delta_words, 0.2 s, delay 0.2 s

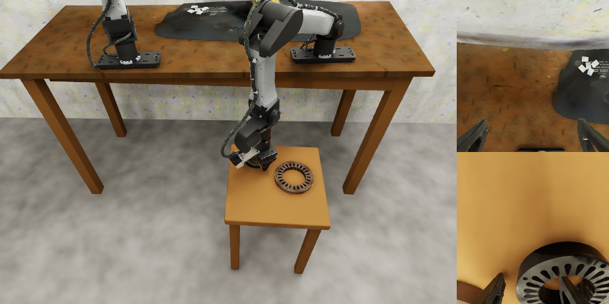R 94 813 676, 2 100 1, -46 0 89, 56. L -379 227 1146, 1 89 46, 100 -3 4, 93. Camera 539, -2 75 67, 100 2 0

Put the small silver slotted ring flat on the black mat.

R right 1 near 1 tipaway 0 close 1
